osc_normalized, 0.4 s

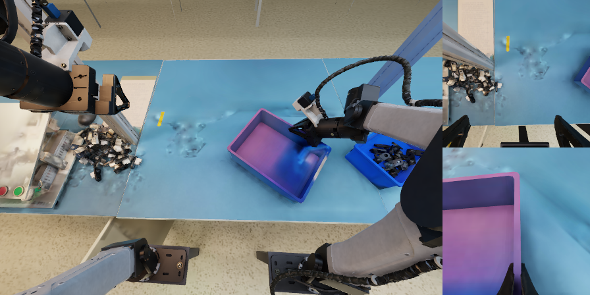R 398 -202 75, 41 62 -67, 79 -61 -7, 7. L 276 251 320, 48 0 -88, -1 -100 -1, 93. Camera 55 3 566, 48 5 -88, 5 -100 -3

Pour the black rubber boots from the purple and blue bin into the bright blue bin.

[-0.022, 0.005, -0.090, 0.011, 0.033, 0.000, 1.00, 0.000, 0.000, 0.000, 0.000, 0.000, 0.000, -1.00]
